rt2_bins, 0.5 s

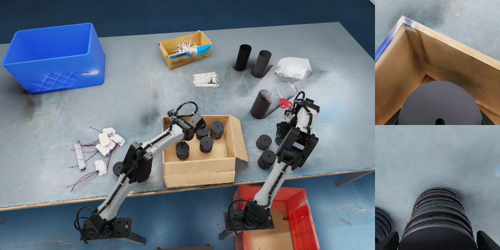R 385 -581 62, 4 0 -100, -15 -99 0, 80. L 449 8 81, 61 38 -70, 49 -87 -4, 67. Camera -125 -37 996, 55 -3 -84, -6 -100 0

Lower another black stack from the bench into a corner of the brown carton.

0 128 128 128 128 128 128 154 129 127 120 128 128 128 186
